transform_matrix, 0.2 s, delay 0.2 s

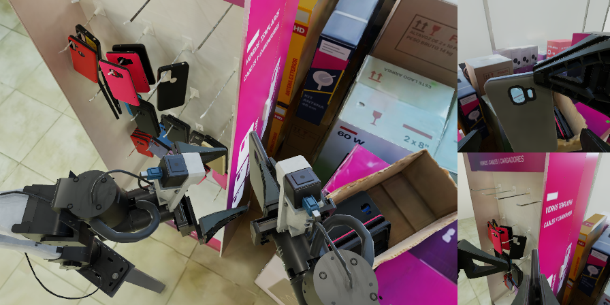R 250 21 380, 64 77 -5, 77 -64 2, 10. L 218 64 340, 78 -62 -2, -62 -78 -1, 92. Camera 65 -33 809, 37 24 -90, 54 -84 0
right matrix: 0.020 0.770 0.637 0.250 0.048 -0.637 0.769 0.021 0.999 0.015 -0.049 0.380; gripper: 0.010
left matrix: 0.010 -0.624 0.782 0.218 -0.026 -0.781 -0.623 0.064 1.000 -0.014 -0.024 0.340; gripper: 0.092

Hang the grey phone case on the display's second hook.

right matrix: -0.018 0.782 0.623 0.242 0.019 -0.623 0.782 0.020 1.000 0.026 -0.003 0.396; gripper: 0.006
left matrix: 0.004 -0.617 0.787 0.222 -0.020 -0.787 -0.617 0.064 1.000 -0.013 -0.016 0.343
